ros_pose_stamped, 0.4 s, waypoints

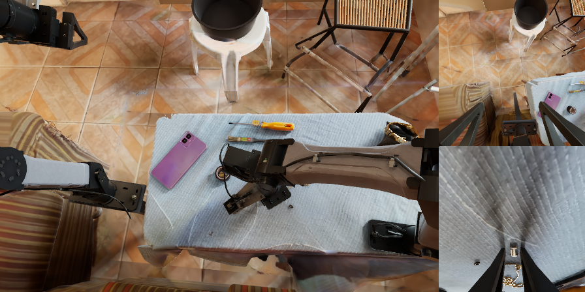R 66 -41 14, 0 -1 -100, 77 63 -1, 25. L 276 436 304, 47 -3 -88, -4 -100 1, 92. Camera -84 -1 715, 35 14 -93, 16 -98 -9
right_pose: {position: {x: 0.0663, y: -0.0408, z: 0.0135}, orientation: {x: 0.428, y: 0.904, z: -0.007, w: 0.001}}
right_gripper: {position: 0.0254}
left_pose: {position: {x: 0.2762, y: 0.4362, z: 0.3044}, orientation: {x: 0.970, y: -0.018, z: 0.242, w: 0.009}}
left_gripper: {position: 0.0920}

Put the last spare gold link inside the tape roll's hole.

right_pose: {position: {x: 0.0683, y: -0.0405, z: 0.0175}, orientation: {x: 0.429, y: 0.903, z: -0.007, w: 0.000}}
right_gripper: {position: 0.0000}
left_pose: {position: {x: 0.2760, y: 0.4360, z: 0.3045}, orientation: {x: 0.970, y: -0.018, z: 0.242, w: 0.009}}
